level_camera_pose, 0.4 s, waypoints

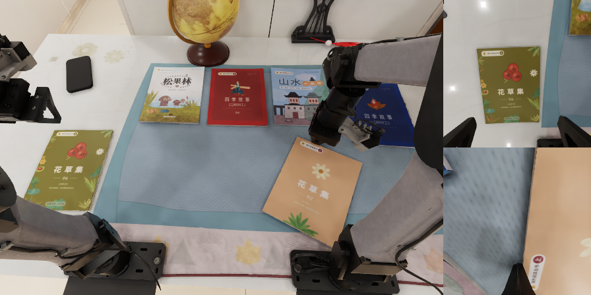R 235 532 336, -2 100 -1, -44 -2 -90, 0. L -387 369 298, 3 97 24, 100 -1 -5, 92. Camera 545, -2 86 51, 100 2 0
R559633334498600499456498410000 L403592324503597524600499495092

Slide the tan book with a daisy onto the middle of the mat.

R561624334500600500455500411000 L403592325501597525600500496092
